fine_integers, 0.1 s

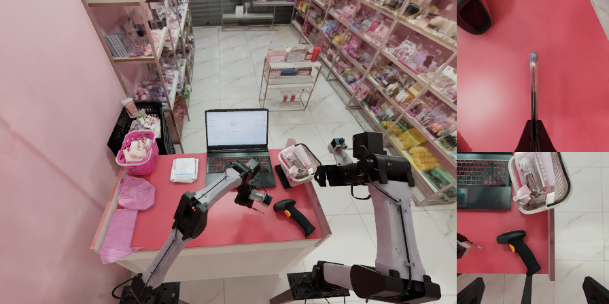R 274 -347 326, 48 2 -87, 1 -100 -2, 95. L 310 -92 60, -20 -26 -94, -87 49 5, 6. Camera -81 24 901, 65 -4 -76, -6 -100 -1
27395,-34714,32570,-30221,-67,-7803,9454,30962,-9231,5989,14283,-24337,1756,567

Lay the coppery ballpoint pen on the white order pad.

27392,-34708,32577,-30218,-68,-7805,9460,31785,-9010,7058,14380,-24358,2104,0
